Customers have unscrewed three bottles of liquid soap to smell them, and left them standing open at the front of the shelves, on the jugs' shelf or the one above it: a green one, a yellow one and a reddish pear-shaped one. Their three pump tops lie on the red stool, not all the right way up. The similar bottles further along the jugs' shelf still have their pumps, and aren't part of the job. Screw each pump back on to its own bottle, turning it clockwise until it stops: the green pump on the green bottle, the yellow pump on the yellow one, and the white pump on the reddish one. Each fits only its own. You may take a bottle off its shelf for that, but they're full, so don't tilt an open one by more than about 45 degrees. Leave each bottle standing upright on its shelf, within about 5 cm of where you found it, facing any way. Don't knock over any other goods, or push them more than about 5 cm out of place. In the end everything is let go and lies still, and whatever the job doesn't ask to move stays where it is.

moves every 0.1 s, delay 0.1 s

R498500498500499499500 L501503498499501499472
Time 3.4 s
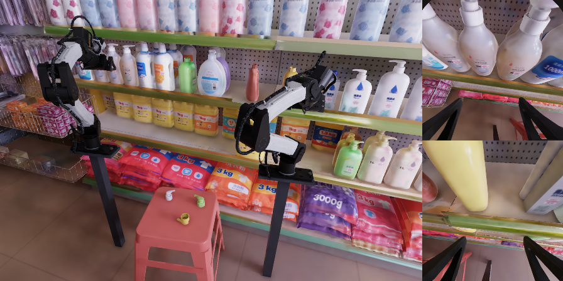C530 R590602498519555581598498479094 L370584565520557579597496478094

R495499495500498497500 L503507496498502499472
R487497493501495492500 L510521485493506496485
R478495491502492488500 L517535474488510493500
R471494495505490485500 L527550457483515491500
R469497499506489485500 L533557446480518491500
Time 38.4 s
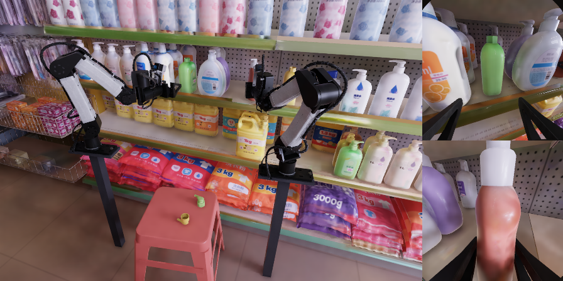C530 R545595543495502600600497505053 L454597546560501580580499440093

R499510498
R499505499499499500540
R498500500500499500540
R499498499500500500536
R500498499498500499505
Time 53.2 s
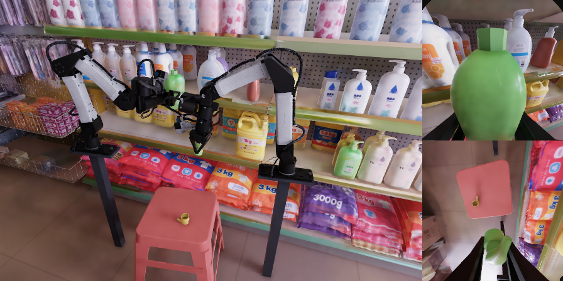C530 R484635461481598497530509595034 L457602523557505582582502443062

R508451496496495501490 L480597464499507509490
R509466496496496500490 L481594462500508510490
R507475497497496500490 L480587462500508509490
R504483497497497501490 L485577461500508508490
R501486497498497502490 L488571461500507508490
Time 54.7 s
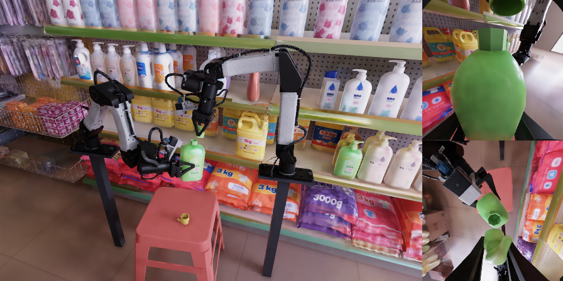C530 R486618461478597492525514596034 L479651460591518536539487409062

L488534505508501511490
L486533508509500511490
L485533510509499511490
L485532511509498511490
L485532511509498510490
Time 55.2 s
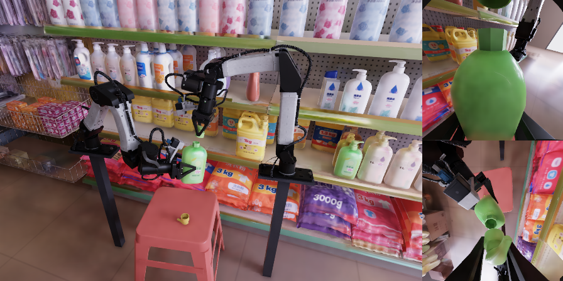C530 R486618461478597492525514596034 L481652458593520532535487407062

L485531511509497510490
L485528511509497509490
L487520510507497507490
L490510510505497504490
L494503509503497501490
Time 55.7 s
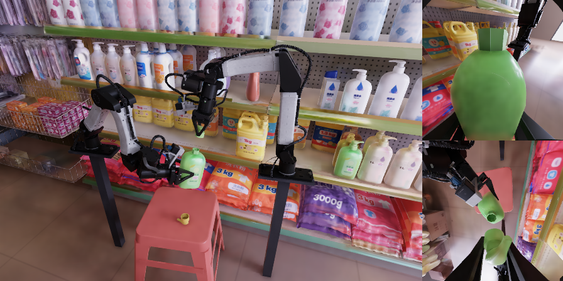C530 R486618461478597492525514596034 L478659458591525533535495407062

L496500507502497500490
L498499505
L499499503
hold
hold
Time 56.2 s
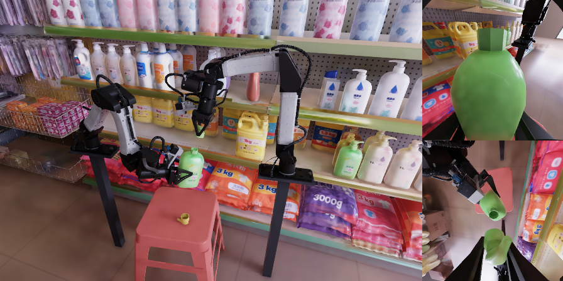C530 R486618461478597492525514596034 L477660460590525536538498407062

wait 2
R498506500500501499490
R495510500500502499490
R490520500500504499490
R486529500500506499490
R484533500500506499490
R486534499500505499490
R489527500501504500490
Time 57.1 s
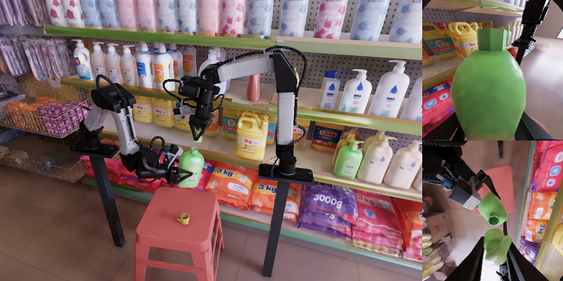C530 R484624461480598491530515594034 L476660460590525536538498407062

R491522500501503501490
R494515500
R495513500
R497511500
R499511500
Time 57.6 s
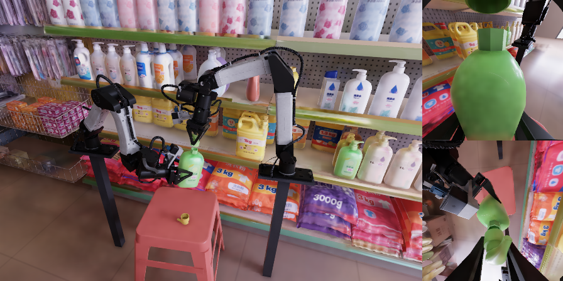C530 R481628461478597491532515594034 L476660460590525536538498407062

R500511500
R500511500
R500510500
R500507500
R500506500
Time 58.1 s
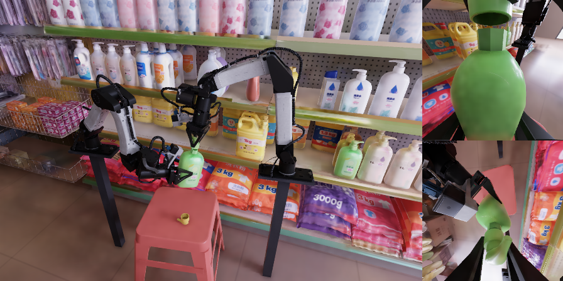C530 R481630460479597491532515593034 L477660460590525536538498407062

R501506500
R502508500
R501509499
R500510499
R499511499
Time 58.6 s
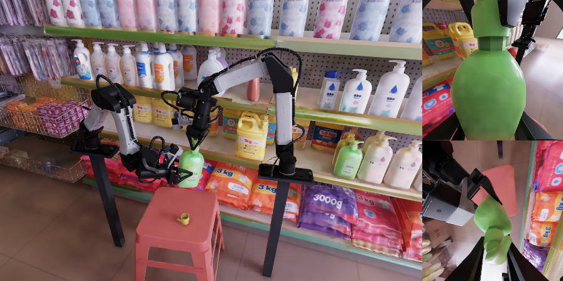C530 R481634460478597492532515593033 L476660460590525536538498407062

R499509500
R500508500
R501505500
R501504500
R501503500 L501498499
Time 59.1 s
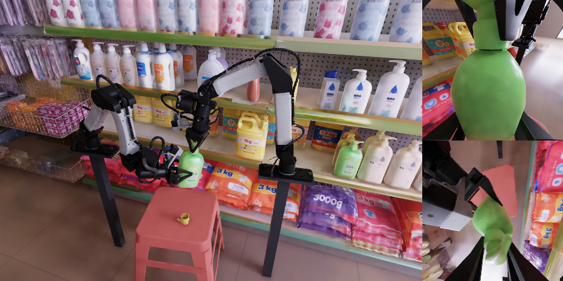C530 R480636460478597492532515593033 L476660460590525536538498407062

R501503500 L501498499
R501503500 L501498499
R501503500 L501498499
R501503500 L501498499
R501503500 L501498499
R501502500 L501498499
R501502500 L502498500
R501502499 L502498499
L501497499
R501501500500499500504 L501497499
R501501500500499500490 L502497500
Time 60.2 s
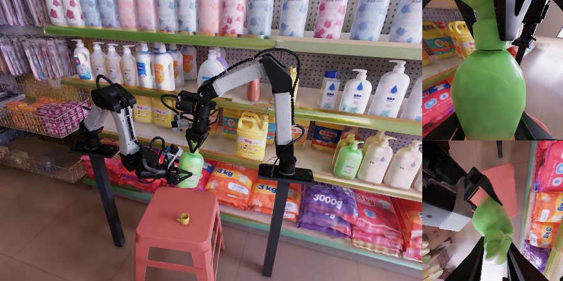C530 R480636460478597492533515593033 L476660460590526536538499407062

R501501500500500500493 L502497500
R501501500500503499495 L501497499
R500501500499506499495 L501497498
R500502500497514498508 L501496499
R500503500495520498500 L502496500
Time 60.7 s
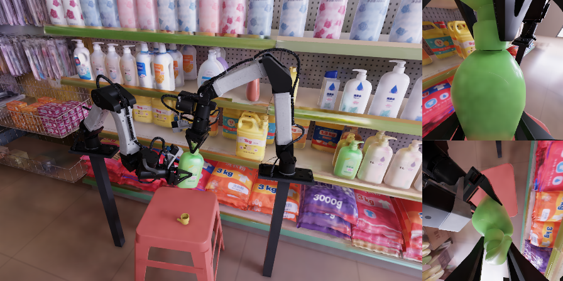C530 R480637460479597492535515592034 L476661460590526536538499407062

R500502500492532497500 L502496500
R500502500490542496500 L501496499
R500501500488552494500 L501497499
R500500500486557494500 L501496500
R500500501486561493500 L502496500
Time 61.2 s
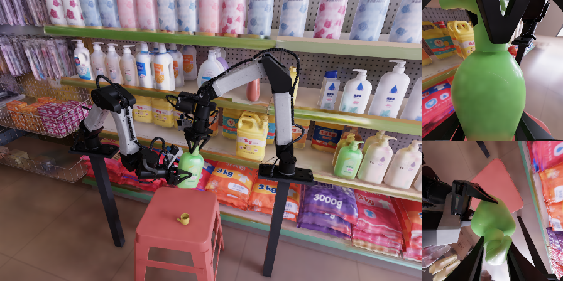C530 R479637461479598492570521568034 L476661460590526536537499407062

R500499501485562493500 L501496500
R500499501486560494500 L501496499
R500498501486557494500 L501496500
R500498501487552494500 L501496500
R500498501488548495500 L501496500
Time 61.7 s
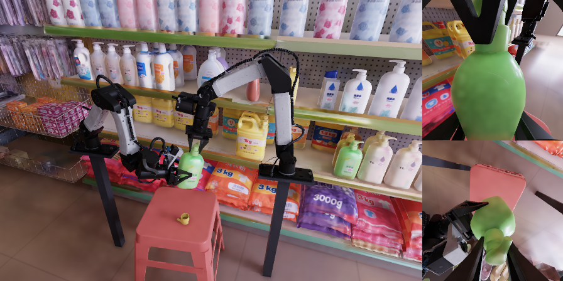C530 R479637463480598491598520505034 L476661460590526536537500407062

R500498501489546495500 L501496500
R500498502489545495500 L501496500
R500498502491540495500 L501496501
R500498503492536496500 L501497501
R500498503494526497508 L501497502
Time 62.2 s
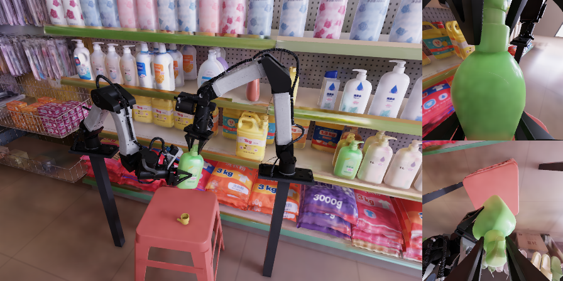C530 R480638464480597490590514460035 L476661459590526535536499407062

R500498503496519497500 L501498502
R500498503497513498528 L501498502
R500498503498508498528 L501498502
R499496504499505499516
R495495504500504501500 L502501498
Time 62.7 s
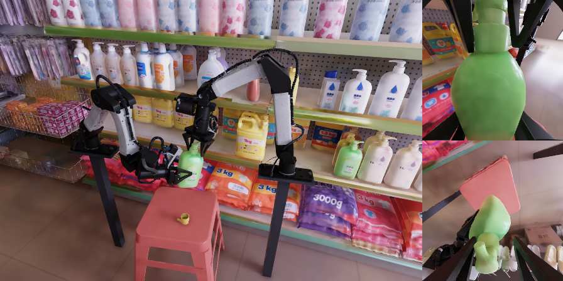C530 R481639465482598489583509445062 L476659460590524537539497408062

R496494503500503501500 L501502498500502502490
R497493502 L500504499501502503490
R499488502 L499505500501502503490
R501484502 L498506500501502504490
R506471503 L498506499501502504490
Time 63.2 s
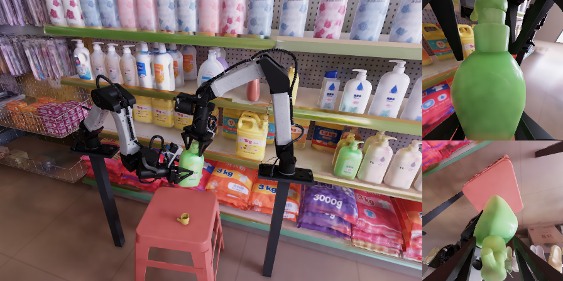C530 R479638465480598490581511443062 L477658460590523537539496408062

R513460504 L497506498501503504490
R517457503 L497506498501503503490
R520458502 L497505498501502503490
R520469499 L497505500501501503490
R518478499 L497504500
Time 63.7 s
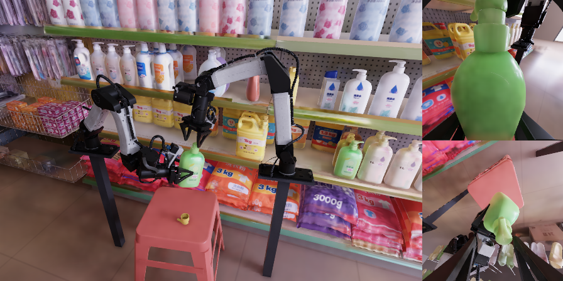C530 R479628467479597490580511441062 L477659460590524536537496407062

R516485498 L497503501
R514486499 L497502501
R512486499 L498501501
R511486499
R509487499
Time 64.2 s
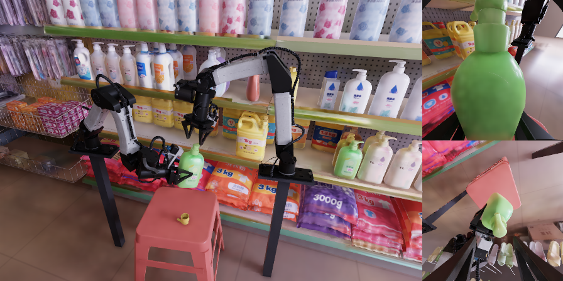C530 R481626467481598490580509441062 L477660460590526535537498407062

R506492499
R502497500
R500501500
hold
R498501499
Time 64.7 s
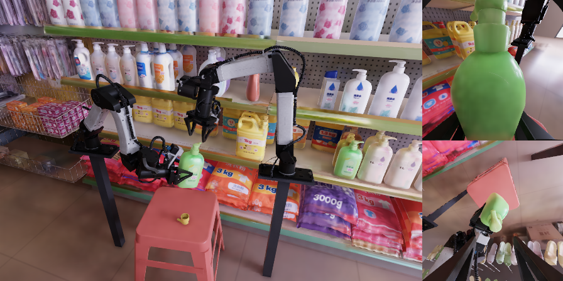C530 R483623467481598490581510442062 L477660460590526535537498407062

R498501499
R498501500
R498501500
R498501499
R499502499
R499502499
R499502500
R502501499
R506499497
R518496493
R529493489500499500500
R538494483503489500508 L499498502
R541496480505479500508 L498497504501499499490
R536508474509459499505 L493489515501497498490
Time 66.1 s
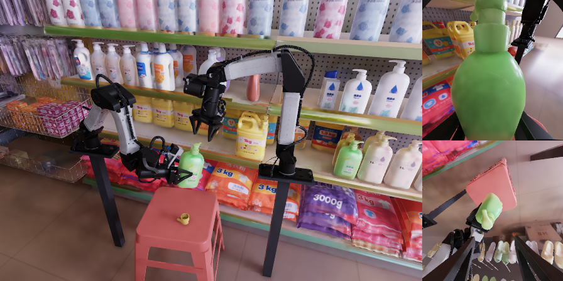C530 R489621465479597490583513446067 L476660460590526535537498407062

R532519473512445498500 L490482524501495498490
R524527474515434498500 L484468541502491496490
R518530476516428500500 L482456553502488494490
R508533479516425503500 L478448563504485493490
R499537482516423505500 L476446566504484493490
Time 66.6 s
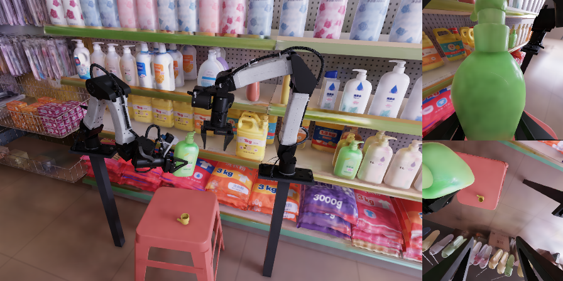C530 R499627451489599488599512504070 L471653470588525540542498409062

R487544485515422506500 L477445564505484494490
R479553487514421505500 L479446562506485495490
R471563489514421505500 L482446560507485497490
R465566490513421505500 L484448558508486500490
R456570490511420506500 L489449556508486503490
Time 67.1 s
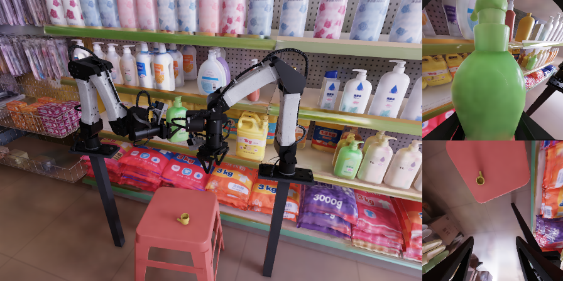C530 R497645438499600491546508588070 L461624499578511562563491423062

R449572491510420506500 L493449553509486505490
R442568492508423508500 L500450548509486507490
R440564492506426508500 L509446542508487507490
R448554494505437508500 L513447533507489506490
R457546496505447506500 L512451528506490506490
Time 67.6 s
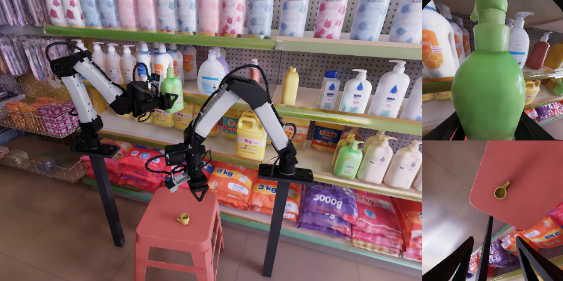C530 R484673433504600496458505591070 L455600523558502582581491443062

R473532498505462505500 L510466520505493507490
R482522499504473503500 L510478515504495508490
R491513500504484502500 L510489508503498508490
R495510501504490502500 L510493504502500507490
R499509501504494501500 L513495500501502505490
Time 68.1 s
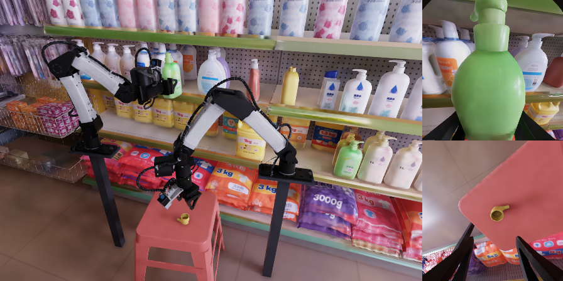C530 R476682432501600498427502568070 L453589531544500590590494456062

R500510501504496501500 L515494499501504504490
R500510501503497501500 L516493498501505503490
R500510501503497501500 L517493498501506503490
R501509501503498500500 L517492498501506503490
R503508502 L518493498501506503490
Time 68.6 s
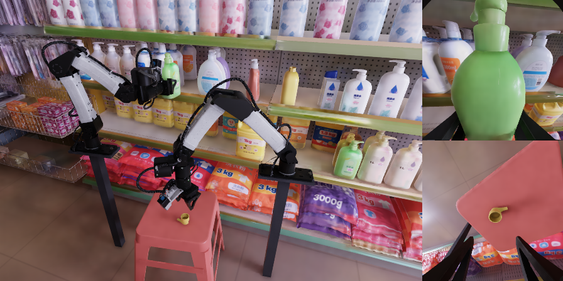C530 R476683432499600499424500565070 L452589532542501591591496458062

R503505502 L516494498501506502490
R502502501 L514499497501505502490
R502501501 L511505497501505504490
R503501501 L509507498501503504490
R503501500 L507506499500502503490
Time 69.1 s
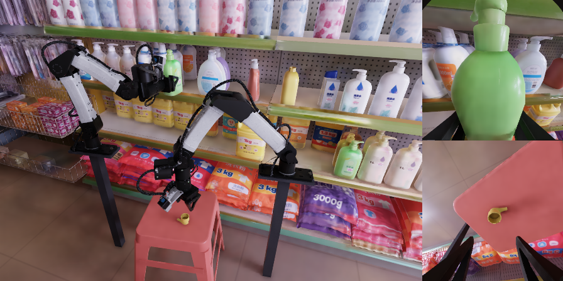C530 R476684432499600501424499565070 L455586532545500590589496455062

R503501500 L504504499
hold
L499498501
L498497501500499497490
L498498501
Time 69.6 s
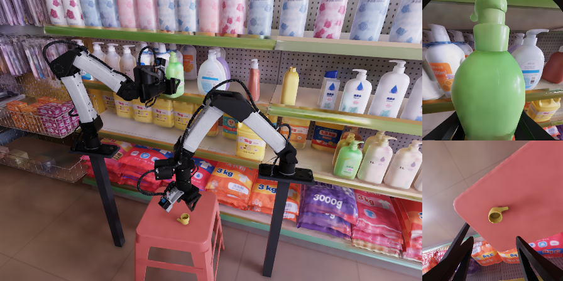C530 R476685432500600501424499565070 L457588531547502588588500453062

L498498501
L498498501
L498498501
hold
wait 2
L499502500
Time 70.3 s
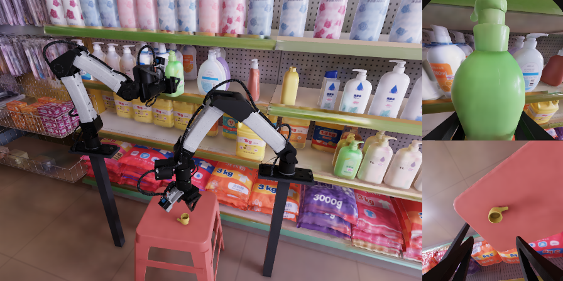C530 R476685432500600501424499565070 L457587531546500589589498454062

L499503500
L500503500
L500503500
L500503501
L501502503
L504500513
L507498521500500499490
L513494535501501498490
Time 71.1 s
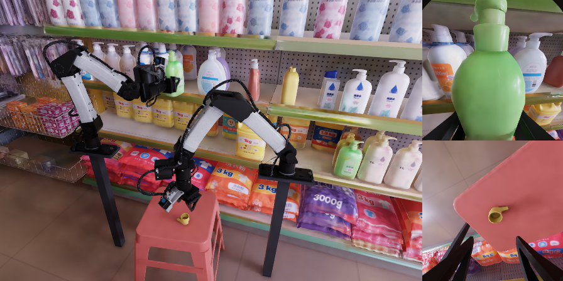C530 R476685432500600501424499565070 L456588534544501590590498456062

L520488543501503495490
L525481548502505493490
L528475549503506491490
L529473546503507490490
L529472543504507490490
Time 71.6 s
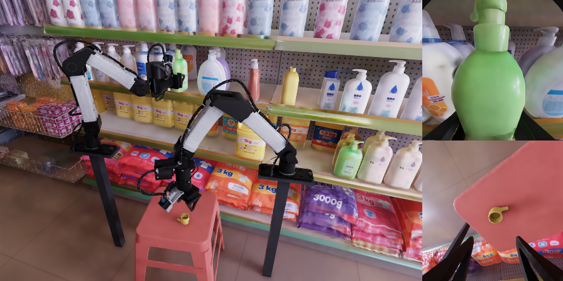C530 R476685432500600501424499565070 L461589555540501592592500460062

L525474533504508491490
L521475525504507491490
L516482513504507491490
L514487505504506491490
L511493499504505491490
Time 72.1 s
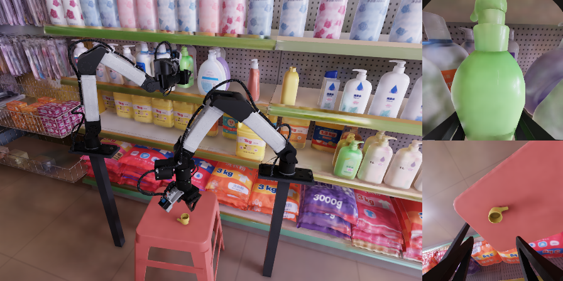C530 R476685432500600501424499565070 L467590569542501591591499458062

L508497498504504490490
L505496497504503490490
L502496496504503491490
L502512497500503499490
L503528497497503507490
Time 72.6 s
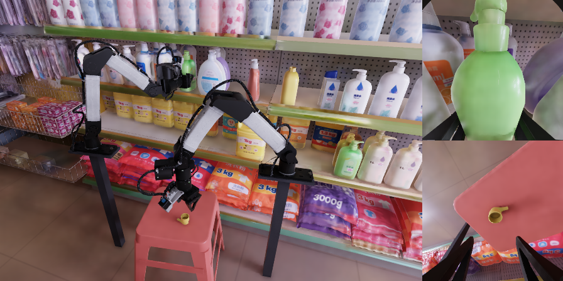C530 R476685432500600501424499565070 L469595570544500590590498456062

L503524497497502506490
L502518497497502505490
L502518497497502505490
L502518497497502505490
L502518497497502505490
L502518497497502505490
L502517497498502505490
L502517497498502505490
L502509498499502503525
L502501498500502500525
